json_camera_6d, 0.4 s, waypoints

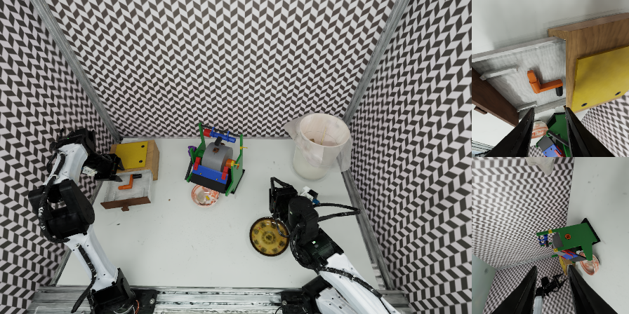R 121 94 744, -28 -57 77, -3 81 59, 45. L -467 71 928, 22 42 88, 0 -90 43, 46. Camera 887, -1 -63 -78
{"right": {"position": [0.121, 0.094, 0.744], "rotation": [0.959, -0.144, 0.242, -0.028, 0.808, 0.589], "gripper": 0.045}, "left": {"position": [-0.467, 0.071, 0.928], "rotation": [-0.976, 0.089, 0.200, 0.005, -0.904, 0.427], "gripper": 0.046}}

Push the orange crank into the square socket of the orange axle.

{"right": {"position": [0.121, 0.094, 0.744], "rotation": [0.959, -0.144, 0.243, -0.028, 0.808, 0.589], "gripper": 0.045}, "left": {"position": [-0.475, 0.095, 0.927], "rotation": [-0.954, 0.228, 0.194, -0.094, -0.842, 0.530], "gripper": 0.046}}
